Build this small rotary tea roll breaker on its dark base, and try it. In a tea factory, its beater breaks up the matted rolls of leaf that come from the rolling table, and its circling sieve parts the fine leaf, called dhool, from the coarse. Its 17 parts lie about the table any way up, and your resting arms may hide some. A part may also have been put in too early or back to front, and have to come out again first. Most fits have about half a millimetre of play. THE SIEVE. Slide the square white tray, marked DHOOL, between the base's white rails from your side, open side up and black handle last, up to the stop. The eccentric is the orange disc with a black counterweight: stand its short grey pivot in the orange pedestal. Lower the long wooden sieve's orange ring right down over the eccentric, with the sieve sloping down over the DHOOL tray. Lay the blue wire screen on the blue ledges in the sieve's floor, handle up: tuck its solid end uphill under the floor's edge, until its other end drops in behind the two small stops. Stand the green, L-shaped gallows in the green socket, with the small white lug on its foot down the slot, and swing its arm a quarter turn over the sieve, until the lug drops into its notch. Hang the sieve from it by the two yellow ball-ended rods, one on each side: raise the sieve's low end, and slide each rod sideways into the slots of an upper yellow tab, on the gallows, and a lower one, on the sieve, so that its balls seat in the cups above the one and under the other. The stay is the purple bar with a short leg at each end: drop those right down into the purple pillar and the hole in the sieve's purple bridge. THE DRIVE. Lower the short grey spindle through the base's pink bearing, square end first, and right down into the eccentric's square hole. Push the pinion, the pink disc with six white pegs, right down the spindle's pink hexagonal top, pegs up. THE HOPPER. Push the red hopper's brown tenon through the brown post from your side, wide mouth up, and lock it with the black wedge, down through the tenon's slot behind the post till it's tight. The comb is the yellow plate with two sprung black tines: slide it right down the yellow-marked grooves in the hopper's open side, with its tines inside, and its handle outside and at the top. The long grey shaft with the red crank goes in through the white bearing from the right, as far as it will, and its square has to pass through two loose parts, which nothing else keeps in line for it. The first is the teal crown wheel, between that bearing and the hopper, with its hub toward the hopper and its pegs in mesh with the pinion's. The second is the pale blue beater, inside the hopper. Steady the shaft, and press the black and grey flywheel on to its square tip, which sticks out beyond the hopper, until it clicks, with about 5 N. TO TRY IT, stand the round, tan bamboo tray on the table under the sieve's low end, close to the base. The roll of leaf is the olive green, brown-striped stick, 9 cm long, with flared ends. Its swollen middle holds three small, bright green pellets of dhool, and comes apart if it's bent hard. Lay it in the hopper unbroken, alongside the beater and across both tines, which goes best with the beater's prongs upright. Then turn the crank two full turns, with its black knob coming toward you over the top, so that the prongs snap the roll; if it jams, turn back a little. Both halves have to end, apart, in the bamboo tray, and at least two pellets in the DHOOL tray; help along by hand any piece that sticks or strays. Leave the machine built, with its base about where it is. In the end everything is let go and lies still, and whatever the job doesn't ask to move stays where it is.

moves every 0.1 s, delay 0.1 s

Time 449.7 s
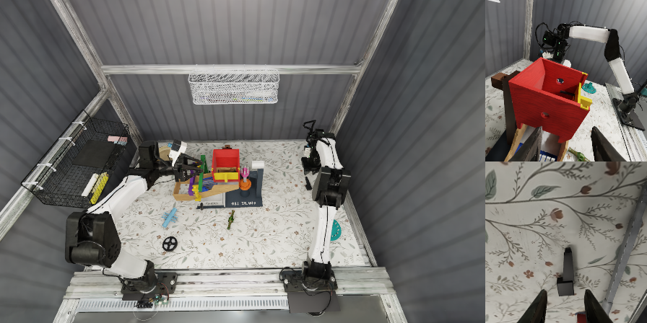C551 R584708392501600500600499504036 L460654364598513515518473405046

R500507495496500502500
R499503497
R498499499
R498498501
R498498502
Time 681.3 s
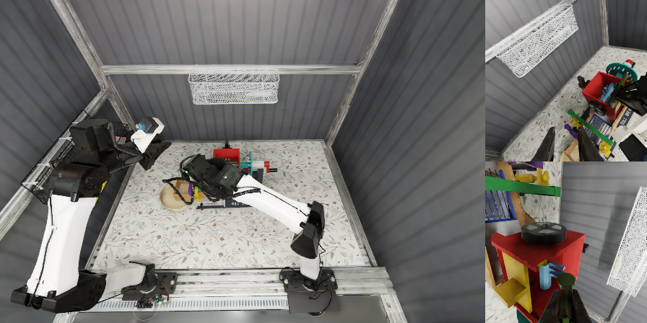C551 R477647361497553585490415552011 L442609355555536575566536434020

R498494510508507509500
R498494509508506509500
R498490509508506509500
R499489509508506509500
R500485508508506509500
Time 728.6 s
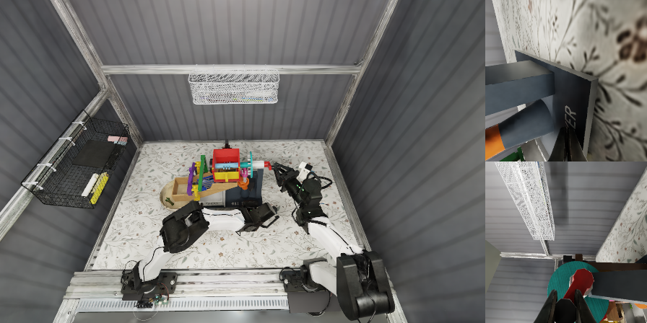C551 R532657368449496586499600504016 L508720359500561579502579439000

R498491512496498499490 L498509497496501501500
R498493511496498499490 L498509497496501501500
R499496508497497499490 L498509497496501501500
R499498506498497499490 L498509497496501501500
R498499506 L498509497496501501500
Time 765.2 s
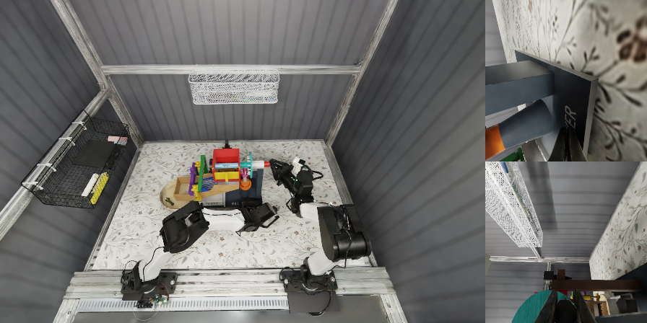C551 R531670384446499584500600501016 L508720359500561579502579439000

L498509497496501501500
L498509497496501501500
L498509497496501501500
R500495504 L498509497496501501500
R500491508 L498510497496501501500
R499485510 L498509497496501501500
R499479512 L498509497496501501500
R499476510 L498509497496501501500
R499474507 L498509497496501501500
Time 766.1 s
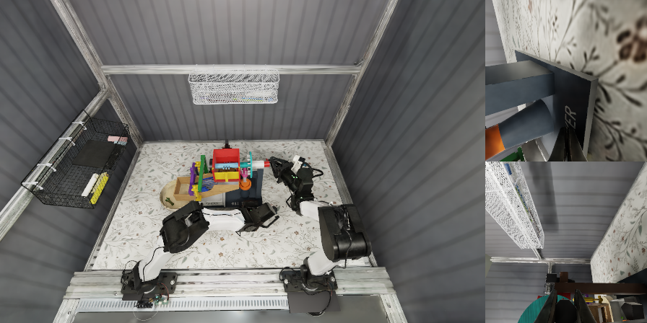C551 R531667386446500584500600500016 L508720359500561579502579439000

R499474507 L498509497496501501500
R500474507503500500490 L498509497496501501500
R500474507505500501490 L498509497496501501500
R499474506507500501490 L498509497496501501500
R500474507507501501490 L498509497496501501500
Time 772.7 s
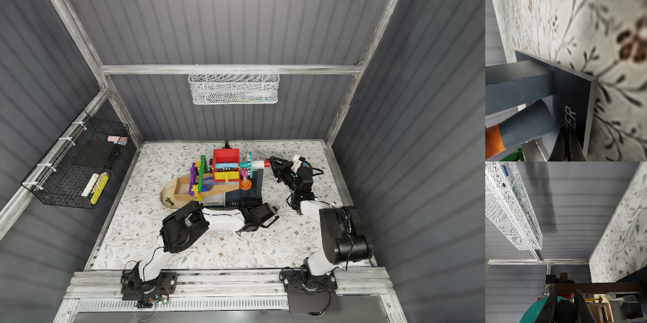C551 R531667386447503585500600496016 L508720359500561579502579439000

R500476507505500501490 L498509497496501501500
R500476506506500501490 L498509497496501501500
R500476506506500501490 L498509497496501501500
R500475507506500501490 L498509496496501501500
R500476506506500501490 L498510496496501501500
R500476506506500501490 L498510497496501501500
R500476506506500501490 L498509497496501501500
R500475507506500501490 L498509497496501501500
R500476506506500501490 L498509497496501501500
R500475506506500501490 L498510497496501501500
R500476506506500501490 L498510497496501501500
R500500500500500500490 L498509497496501501500
L498509497496501501500
L498509497496501501500
L498510497496501501500
L498510496496501501500
L498509496496501501500
L498509497496501501500
L498509497496501501500
L498509497496501501500
L498509497496501501500
L498509497496501501500
R500500500 L498510497496501501500
L498509497496501501500
L498509497496501501500
L498509497496501501500
L498509496496501501500
L498509496496501501500
L498510497496501501500
L498509497496501501500
L498509497496501501500
L498509497496501501500
L498509497496501501500
L498509496496501501500
L498509497496501501500
L498509497496501501500
L498509496496501501500
R500502499501500500490 L498509496496501501500
R500503497503500500490 L498509497496501501500
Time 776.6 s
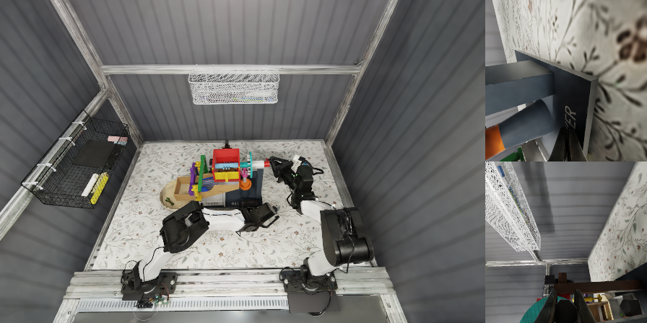C551 R531668386447504585500600496016 L508720359500561579502579439000

R500505496504500501490 L498509497496501501500
R501506495504500501490 L498510497496501501500
R501505494503500501490 L498509497496501501500
R501505493 L498509497496501501500
R501505493 L498510497496501501500
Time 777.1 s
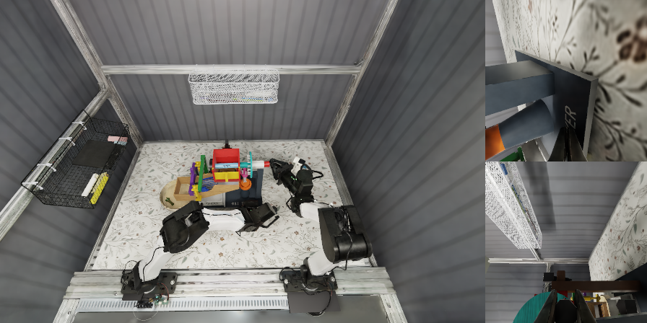C551 R531670384447500585500600500017 L508720359500561579502579439000

R501504494 L498509497496501501500
R500503496 L498509496496501501500
R500502497 L498510497496501501500
R500502498 L498510497496501501500
R500502498 L498510496496501501500
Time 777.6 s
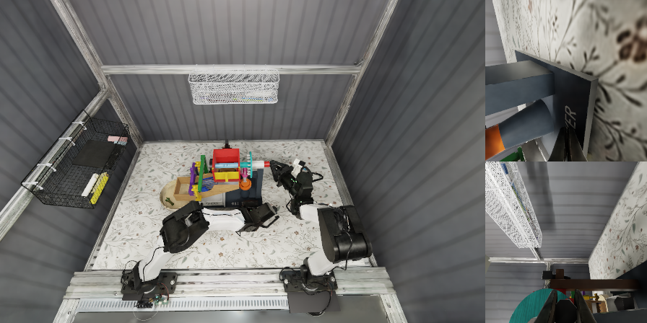C551 R531670383447500585500600500016 L508720359500561579502579439000

R500502498 L498509497496501501500
R500502498 L498509497496501501500
R500502498 L498509496496501501500
R500502498 L498509497496501501500
R500501498 L498509497496501501500
L498509497496501501500
L498509496496501501500
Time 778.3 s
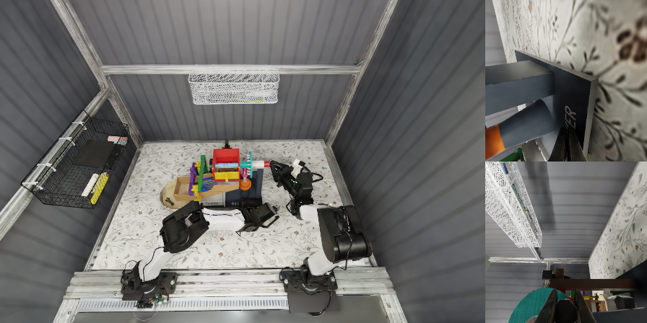C551 R531671382447499585500600501016 L508720359500561579502579439000

L498509497496501501500
L498509497496501501500
L498509497496501501500
L498509496496501501500
R501502497 L498509497496501501500
R502503494 L498509497496501501500
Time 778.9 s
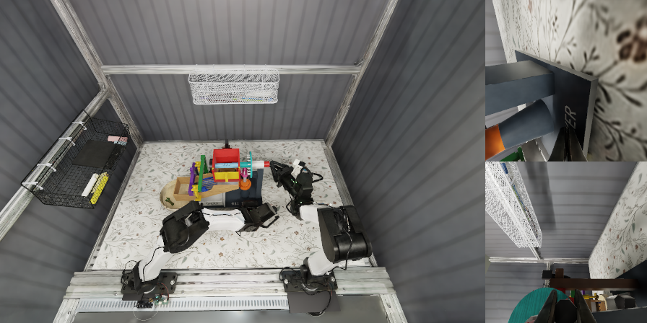C551 R531671382447499585500600501017 L508720359500561579501579439000

R503503492 L498509497496501501500
R503502495 L498509497496501501500
R502500498 L498509496496501501500
R502499500 L498509496496501501500
R502499500 L498509497496501501500
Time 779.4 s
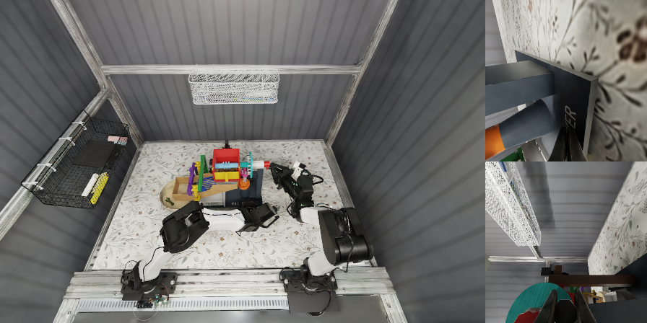C551 R531672380447500585500600500017 L508720359500561579501579439000

R502499500 L498509497496501501500
R502499500 L498510497496501501500
R502499500 L498509496496501501500
R502499500 L498509497496501501500
L498509497496501501500
L498509496496501501500
L498509496496501501500
L498509497496501501500
L498510497496501501500
L498509497496501501500
L498509497496501501500
L498509497496501501500
L498510496496501501500
R500496507 L498509497496501501500
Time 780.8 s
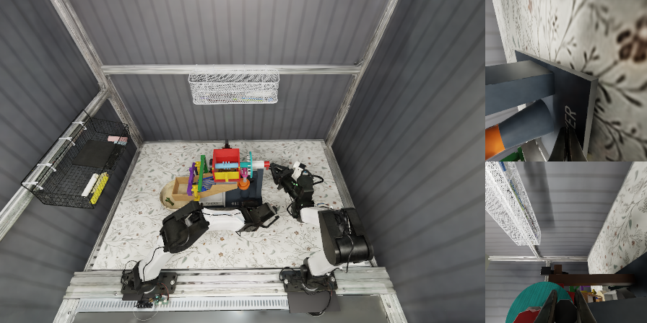C551 R531672380446500584500600500017 L508720359500561579501579439000

R499492513 L498509497496501501500
R499485519501500500490 L498509497496501501500
R499479523 L498509497496501501500
R499472521503501500490 L498509497496501501500
R498467518504501500490 L498509497496501501500
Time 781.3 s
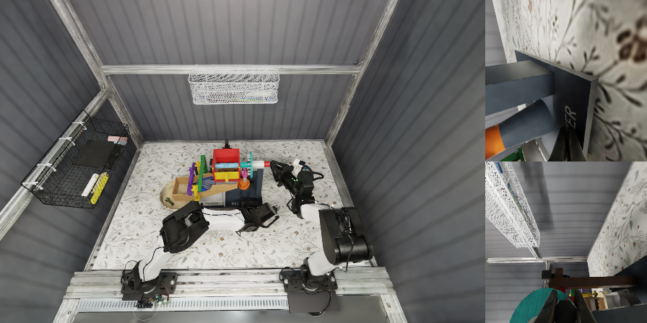C551 R531670384446503584500600496017 L508720359500561579501579439000

R498471513505501500490 L498509496496501501500
R499474510506501500490 L498510497496501501500
R500477508507502500490 L498509497496501501500
R499477508507502500490 L498509496496501501500
R499476508507502500490 L498509497496501501500
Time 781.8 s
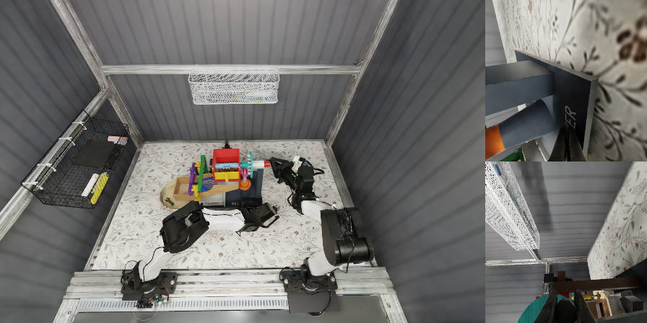C551 R531668385445505584500600494017 L508720359500561579501579439000

R500477508507502500490 L498509497496501501500
R501478508508502500490 L498510497496501501500
R501480506507502500490 L498509497496501501500
R501485504507502500490 L498509497496501501500
R501489503505502501490 L498509497496501501500
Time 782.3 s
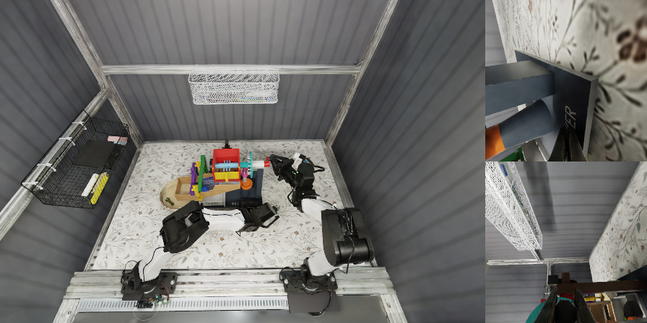C551 R531665387445503584500600496016 L508720359500561579501579439000

R501491502505502500490 L498509497496501501500
R501491501505501500490 L498509497496501501500
R501493501504501500490 L498509497496501501500
R501494501503501500490 L498509497496501501500
R501495501 L498509497496501501500
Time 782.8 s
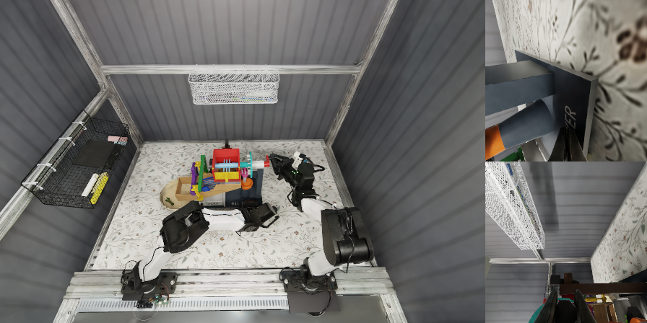C551 R531664387445501584500600498016 L508720359500561579501579439000

R501495501 L498510497496501501500
R501495501 L498509497496501501500
R501496501 L498509497496501501500
R501496501 L498510496496501501500
R501496501 L498510496496501501500
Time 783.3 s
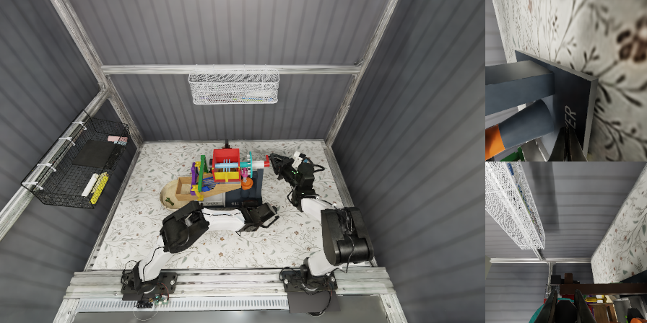C551 R531664387445501584500600499016 L508720359500561579501579439000

R501496501 L498509497496501501500
R501496501 L498509497496501501500
R501496501 L498509497496501501500
R501496501 L498509497496501501500
R501497501 L498509497496501501500
L498509497496501501500
R501506500497501500490 L498509497496501501500
R501506500496501500490 L498509497496501501500
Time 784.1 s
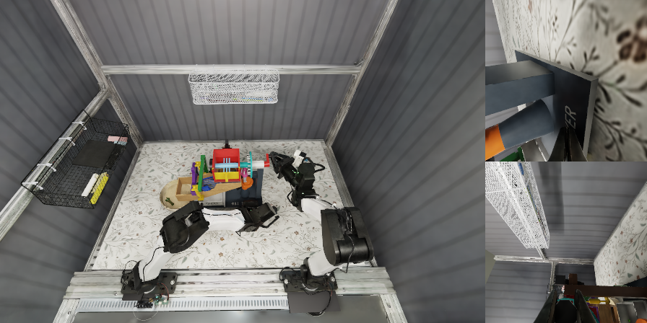C551 R531661387446497584500600503017 L508720359500561579501579439000

R501506501496501500490 L498509497496501501500
R501497499496501500490 L498509497496501501500
R501488497497501500490 L498509497496501501500
R502480490497501500490 L498509497496501501500
R502473484 L498509497496501501500
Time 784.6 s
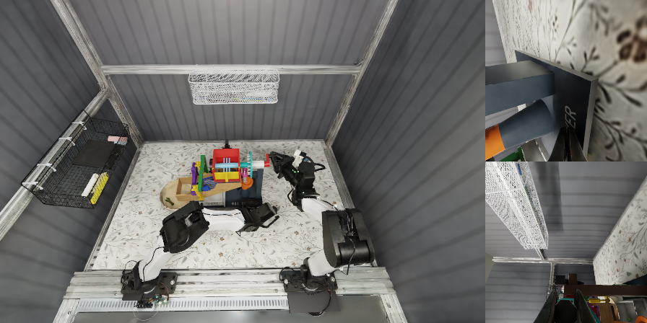C551 R531660387446500584500600500017 L508720359500561579501579439000

R502476481 L498509497496501501500
R502484481 L498510496496501501500
R502493485 L498509496496501501500
R501495486 L498509497496501501500
R502495485 L498509497496501501500
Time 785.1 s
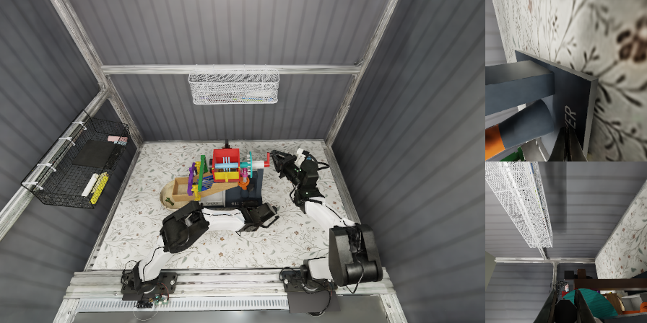C551 R531654383447501585500600499017 L508720359500561579501579439000

R502495484 L498509497496501501500
R502495484 L498509497496501501500
R501497487 L498509497496501501500
R501498490 L498510496496501501500
R501499492 L498509497496501501500
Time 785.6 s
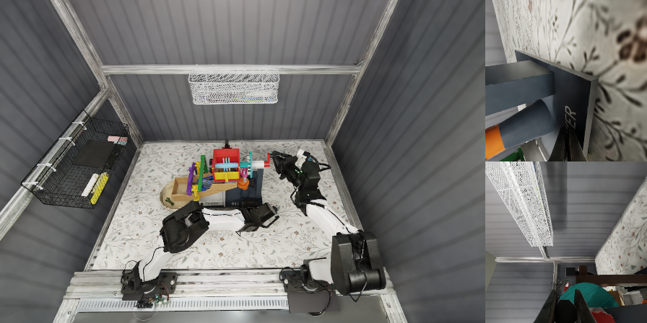C551 R531653380447501585500600499017 L508720359500561579501579439000

R501499492 L498509496496501501500
R501498492 L498509497496501501500
R501498492 L498510496496501501500
R501499493 L498509496496501501500
R501500495 L498509497496501501500
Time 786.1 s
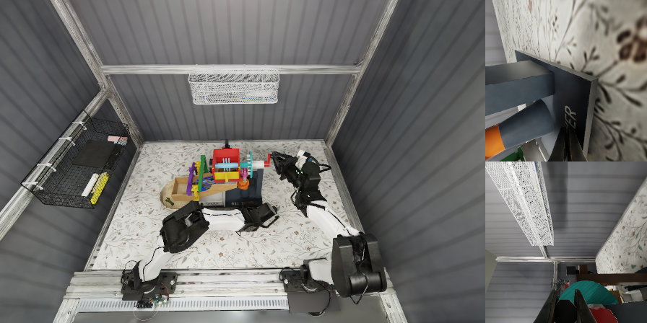C551 R531652379447501585500600499017 L508720359500561579501579439000

R500500498 L498509497496501501500
L498509497496501501500
L498509497496501501500
L498510496496501501500
L498509497496501501500
L498510497496501501500
L498509497496501501500
L498509497496501501500
R499501491 L498509497496501501500
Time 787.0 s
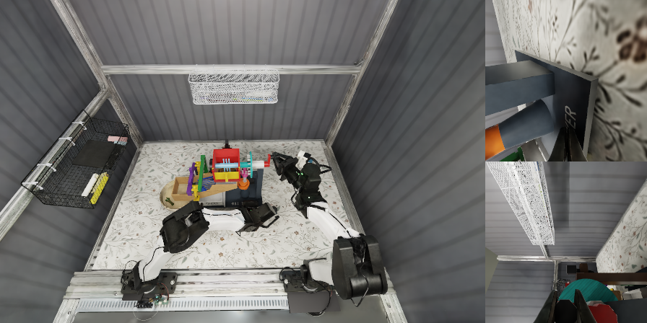C551 R531652378447500585500600500017 L508720359500561579501579439000

R500502483 L498510496496501501500
R501506478 L498509497496501501500
R501510480 L498510497496501501500
R501511484 L498510497496501501500
R500508490 L498509497496501501500
